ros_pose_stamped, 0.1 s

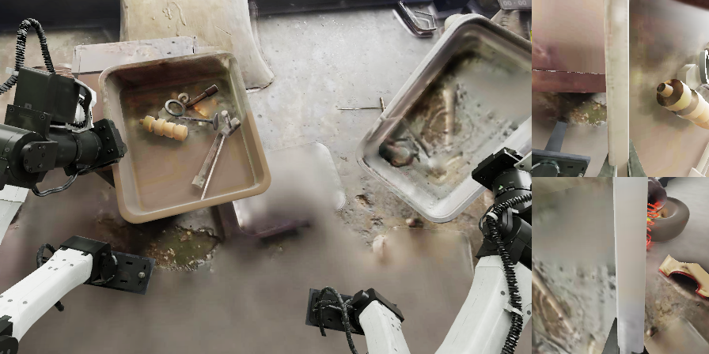R 324 -439 543, 83 -30 -47, -37 -93 -7, 6. L 215 252 464, 41 -18 -89, 40 -84 36, 6. Camera 21 0 1057, 31 -4 -95, 18 -98 10
right_pose: {position: {x: 0.3240, y: -0.4392, z: 0.5433}, orientation: {x: 0.838, y: -0.181, z: 0.511, w: 0.069}}
right_gripper: {position: 0.0060}
left_pose: {position: {x: 0.2146, y: 0.2524, z: 0.4645}, orientation: {x: 0.943, y: 0.240, z: 0.181, w: 0.143}}
left_gripper: {position: 0.0065}

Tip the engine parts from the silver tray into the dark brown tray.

right_pose: {position: {x: 0.3136, y: -0.4510, z: 0.4912}, orientation: {x: 0.866, y: -0.225, z: 0.446, w: 0.027}}
right_gripper: {position: 0.0000}
left_pose: {position: {x: 0.2209, y: 0.2444, z: 0.4804}, orientation: {x: 0.940, y: 0.208, z: 0.174, w: 0.206}}
left_gripper: {position: 0.0000}
